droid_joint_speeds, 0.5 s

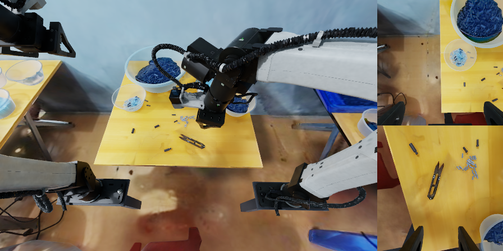R joints 55 91 77 -64 -1 -25, 187 -40 154, 11 19 -98, 98 -18 7, 42. L joints 12 77 99 -85 7 11, 273 349 316, 47 -3 -88, -2 -100 2, 94. Camera -79 0 551, 52 2 -85, 2 -100 -1

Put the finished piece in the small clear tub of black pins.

[0.20, 0.41, 0.27, 0.02, -0.04, -0.27, 0.55, 0.00, 0.00, 0.00, 0.00, 0.00, 0.00, 0.00]
